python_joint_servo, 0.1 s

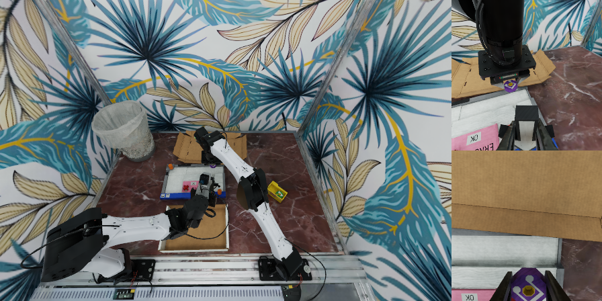R joints 36 147 148 -78 9 33, 449 -10 83, 26 1 -97, 3 -100 0, 34. L joints -63 91 41 30 -44 -14, 295 -9 157, 92 -29 -26, -30 -95 -1, 20. Camera -38 -64 798, 62 -1 -78, -1 -100 1
right.servo_j([0.628, 2.558, 2.577, -1.362, 0.161, 0.576])
right.gripper.move(0.034)
left.servo_j([-1.096, 1.597, 0.721, 0.530, -0.762, -0.243])
left.gripper.move(0.020)

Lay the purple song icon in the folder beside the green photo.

right.servo_j([0.628, 2.559, 2.579, -1.363, 0.161, 0.575])
right.gripper.move(0.029)
left.servo_j([-1.095, 1.601, 0.719, 0.545, -0.762, -0.241])
left.gripper.move(0.014)
